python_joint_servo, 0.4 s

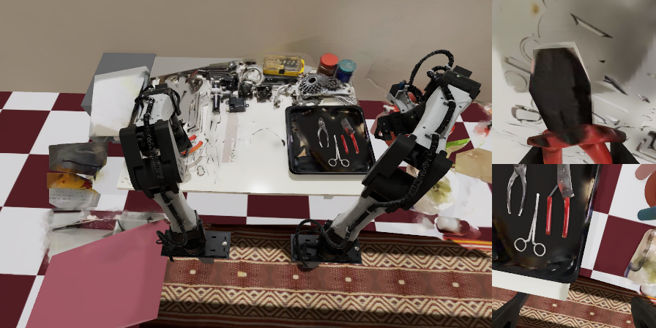R joints -37 100 97 -77 -13 -49, 306 -382 189, 27 8 -96, 24 -97 -1, 94. L joints 15 100 72 -63 0 -108, 299 277 72, -1 -1 -100, 84 54 -1, 52. Camera -165 26 846, 47 3 -88, 4 -100 -2
right.servo_j([-0.641, 1.740, 1.697, -1.350, -0.224, -0.860])
right.gripper.move(0.094)
left.servo_j([0.258, 1.749, 1.260, -1.092, 0.006, -1.888])
left.gripper.move(0.052)

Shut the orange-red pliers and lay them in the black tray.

left.servo_j([0.234, 1.744, 1.258, -1.093, 0.002, -1.875])
left.gripper.move(0.012)
